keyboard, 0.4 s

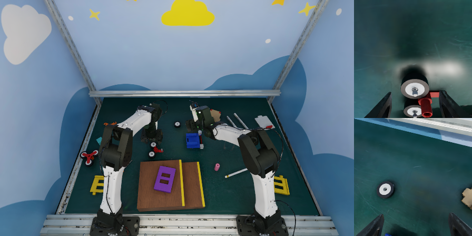R 84 813 632, -30 64 71, 93 1 38, 88. L -140 857 519, -1 100 -3, 100 0 -7, 62. Camera 892, -1 78 63, 100 1 0

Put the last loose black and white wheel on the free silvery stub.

R> a40 f9 w1 k2 q3 l1 x9 L> r1
